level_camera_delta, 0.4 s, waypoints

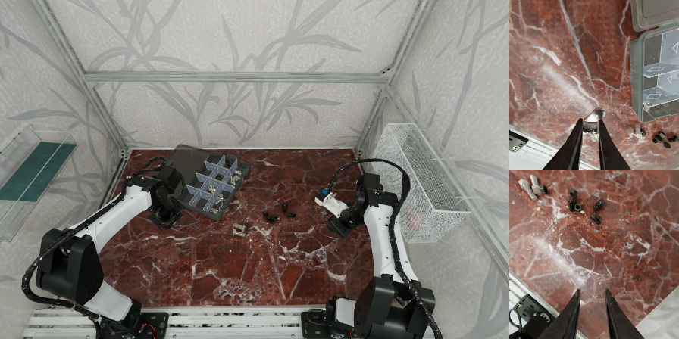R 247 734 377, -27 93 27, 72 1 70, 31. L -279 781 409, 1 99 12, 63 -10 77, 19. Camera 888, 0 77 64, 100 0 0

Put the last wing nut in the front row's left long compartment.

R500500500500500500499 L629494620511488483481
